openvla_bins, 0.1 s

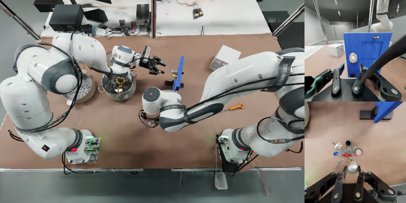R 3 128 811, 1 45 90, 99 14 -8, 38. L 82 -229 863, 94 28 18, -20 92 -34, 56. Camera 935, -1 -35 -94

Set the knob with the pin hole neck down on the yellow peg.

128 129 130 128 128 128 0 128 128 128 128 128 128 167
